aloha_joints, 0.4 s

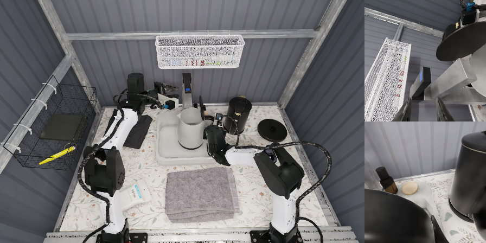R joints 34 114 63 30 39 18, 490 -103 125, 95 -12 -28, -15 -99 -8, 15. L joints -10 112 104 -7 55 87, 505 80 337, 41 -90 -16, -31 2 -95, 34. Camera -124 64 888, 64 -1 -77, -2 -100 -1
[-0.169, 1.960, 1.808, -0.121, 0.956, 1.513, 0.36, 0.599, 1.998, 1.097, 0.531, 0.684, 0.321, 0.16]

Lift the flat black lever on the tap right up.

[-0.169, 1.960, 1.811, -0.121, 0.959, 1.513, 0.37, 0.604, 2.014, 1.116, 0.501, 0.698, 0.325, 0.00]
